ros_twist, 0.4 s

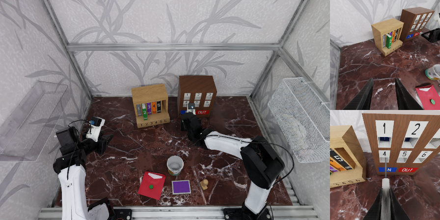R 449 -75 139, 89 -1 -46, 0 -100 2, 16. L 288 316 231, 78 -37 -50, -42 -91 1, 44. Camera -119 59 889, 64 0 -77, -1 -100 0

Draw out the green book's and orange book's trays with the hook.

right_twist: {linear: {x: 0.016, y: 0.000, z: -0.017}, angular: {x: 0.00, y: 0.00, z: 0.00}}
right_gripper: {position: 0.000}
left_twist: {linear: {x: 0.000, y: 0.000, z: 0.000}, angular: {x: 0.00, y: 0.00, z: 0.00}}
left_gripper: {position: 0.045}
